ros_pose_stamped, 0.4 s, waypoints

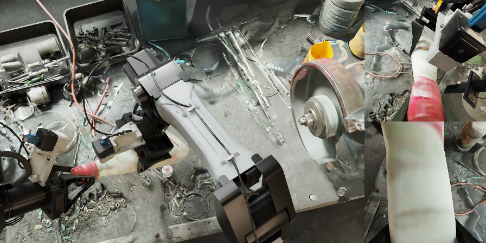R 331 -32 144, -20 47 -86, 95 32 -4, 68. L 291 65 202, 25 -79 -56, -70 -55 46, 36. Camera 78 -76 903, 37 -9 -92, -23 -97 0
right_pose: {position: {x: 0.3305, y: -0.0322, z: 0.1436}, orientation: {x: -0.565, y: -0.781, z: -0.139, w: 0.227}}
right_gripper: {position: 0.0681}
left_pose: {position: {x: 0.2906, y: 0.0654, z: 0.2018}, orientation: {x: 0.833, y: -0.294, z: 0.282, w: 0.374}}
left_gripper: {position: 0.0357}

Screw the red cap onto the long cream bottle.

right_pose: {position: {x: 0.3340, y: -0.0376, z: 0.1396}, orientation: {x: -0.563, y: -0.787, z: -0.133, w: 0.214}}
right_gripper: {position: 0.0283}
left_pose: {position: {x: 0.2942, y: 0.0692, z: 0.2114}, orientation: {x: 0.828, y: -0.301, z: 0.296, w: 0.369}}
left_gripper: {position: 0.0000}
